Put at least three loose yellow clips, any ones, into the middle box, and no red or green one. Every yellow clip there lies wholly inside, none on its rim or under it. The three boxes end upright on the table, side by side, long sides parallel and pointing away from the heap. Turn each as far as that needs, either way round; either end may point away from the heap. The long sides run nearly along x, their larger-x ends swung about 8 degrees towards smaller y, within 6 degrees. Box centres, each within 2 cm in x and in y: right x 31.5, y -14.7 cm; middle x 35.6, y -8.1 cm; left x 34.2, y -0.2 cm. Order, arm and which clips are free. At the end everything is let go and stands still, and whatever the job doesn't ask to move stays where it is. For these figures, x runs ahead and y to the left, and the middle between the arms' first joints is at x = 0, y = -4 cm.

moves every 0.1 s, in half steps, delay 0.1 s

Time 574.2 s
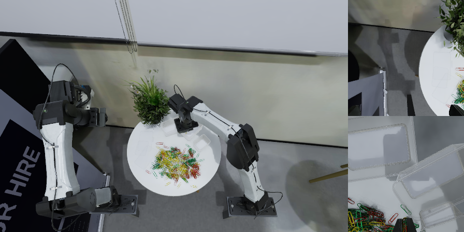C558 R513711360493598517594501534006 L418658343504588547600495499092

R539550522490450498495
R523562511488462499495
R512570501487472500495
R505578491486482498495
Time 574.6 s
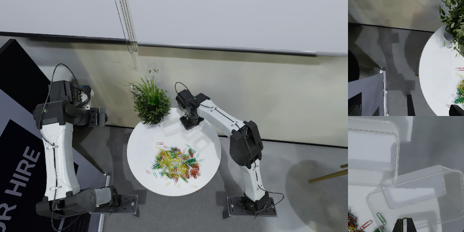C558 R518715366490598516585500552006 L418658343504588547600495499092

R503574488483490497495
R505576487483494497495
R506574489486498498495
R506574489486500498495
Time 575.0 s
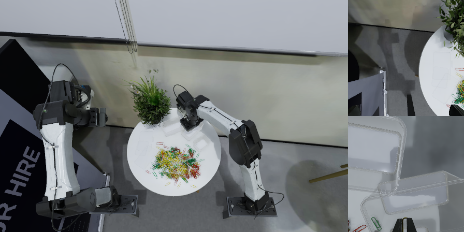C558 R518718366490598515583500556006 L418658343504588547600495499092

R506572489484500499495
R499564489487500500495
R495560489489500501495
R491554489490498502495
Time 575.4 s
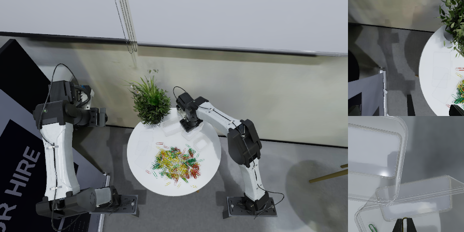C558 R517721367489598516583500556006 L418658343504588547600495499092

R492552486489498501495
R495550485488498499495
R499552483487500500495
R501552484487500500495
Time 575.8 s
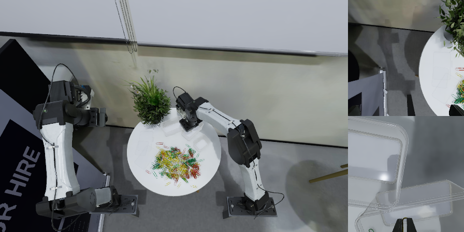C558 R517721367488598517583500556006 L418658343504588547600495499092

R501550482486500498495
R499548483486500498495
R500542485488500499495
R501528488493500499495
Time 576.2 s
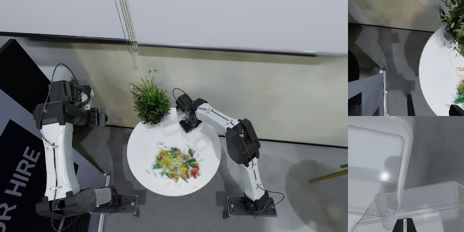C558 R517726365489599512583502556006 L418658343504588547600495499092

R500512496
hold
hold
hold
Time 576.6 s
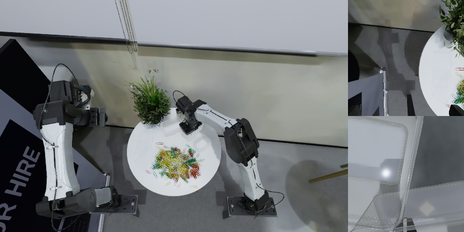C558 R517727365489599511583503556008 L418658343504588547600495499092

hold
R500500500500500500514
R500500500500500500513
R500500500500500500509
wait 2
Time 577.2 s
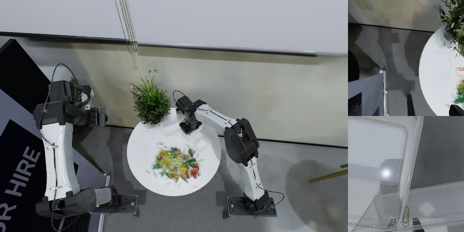C558 R517727365489599511583503556018 L418658343504588547600495499092

hold
R495470504503500503500
R493440510507500506500
R494414507507500506500
R492390510510500507500
R478376486510494508500
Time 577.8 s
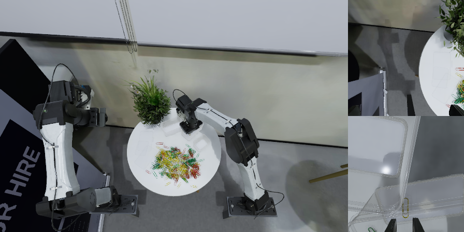C558 R518721364491599508583503556018 L418658343504588547600495499092

R464368464513490509500
R454394442511484510500
R448420429510482508500
R458450423504484505500
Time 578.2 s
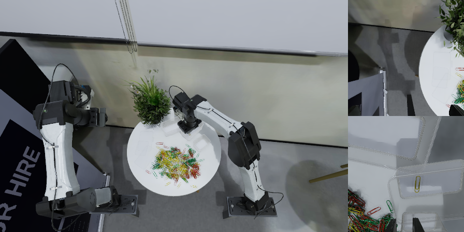C558 R512711355489599509577503564018 L418658343504588547600495499092

R480468441501492502500
R466480454501490502500
R448480462503488503500
R426484459503482503500
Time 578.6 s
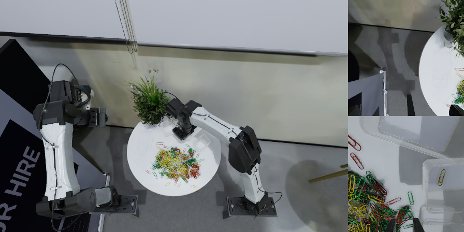C558 R508711348490599507573503568018 L418658343504588547600495499092

R441484472503488503500
R440498484503488503500
R434504491503486501500
R421506490503482501500
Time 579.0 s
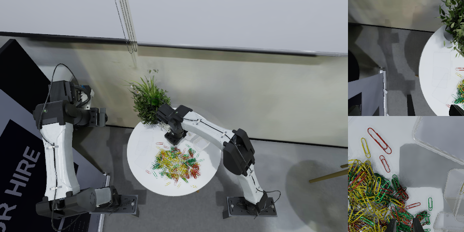C558 R496713344489599506566503575018 L418658343504588547600495499092

R417512487501478502500
R423514491501480502500
R434512495503482501500
R443508495503484501500
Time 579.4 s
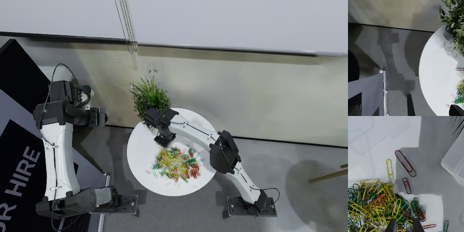C558 R485718343489599504559503581018 L418658343504588547600495499092

R457508498503488503500
R470508501503492503500
R477506502502494504500
R478504504504496505500
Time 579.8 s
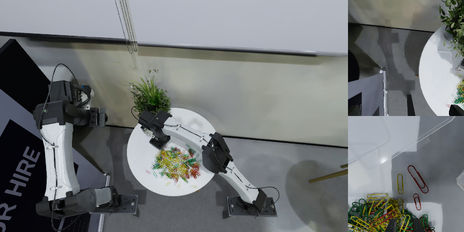C558 R481722343490599503557503582018 L418658343504588547600495499092

R478502504504496505500
R479500503502496504500
R480504500
R482506499
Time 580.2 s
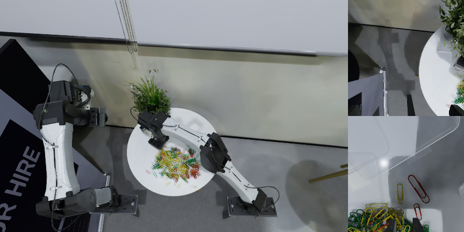C558 R480724344489599504557503582018 L418658343504588547600495499092

R486498498502494504500
R484490499503494503500
R486486498504496505500
R486486498503496503500
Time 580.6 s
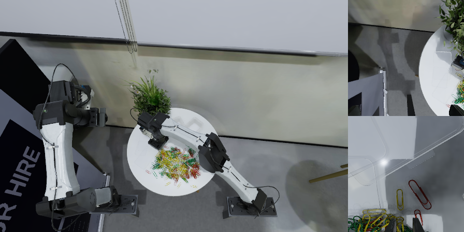C558 R479725345490599503556503583018 L418658343504588547600495499092

R489488494
R489488494
R491490495
R495492498
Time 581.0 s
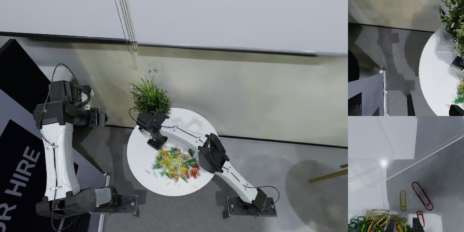C558 R478725344488599504555503584018 L418658343504588547600495499092

R498496501
R501498502
hold
hold
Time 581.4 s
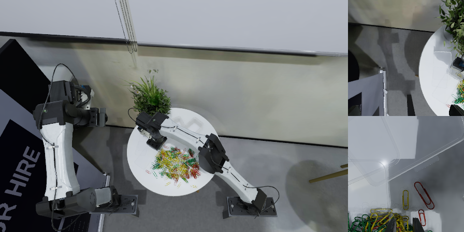C558 R478724344488599504554503584018 L418658343504588547600495499092

hold
hold
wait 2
R503518503497500499506
R506532504497500497506
